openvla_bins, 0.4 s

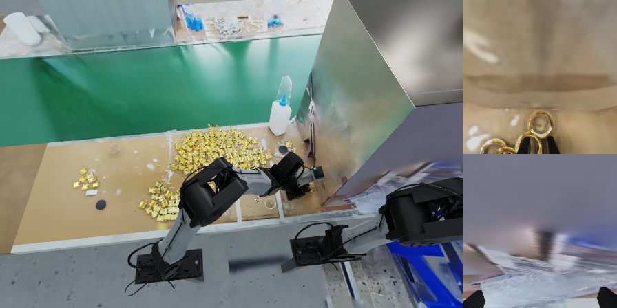R 568 84 651, -5 -45 89, 99 -11 0, 95. L 275 122 870, 77 24 59, 11 86 -50, 16. Camera 840, -2 -50 -87

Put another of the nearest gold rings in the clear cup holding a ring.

128 128 128 128 128 128 255 127 132 134 127 126 129 39
